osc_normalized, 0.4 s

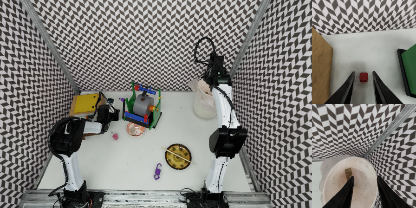R 556 -392 337, 75 -43 -50, -21 -88 43, 50. L 522 229 45, 85 -12 -51, -14 -99 0, 40. Camera -103 -68 887, 63 2 -78, 1 -100 -1

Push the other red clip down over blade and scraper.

[0.000, 0.000, 0.000, 0.000, 0.000, 0.000, -0.08, 0.006, 0.000, -0.002, 0.000, 0.000, 0.000, 0.27]
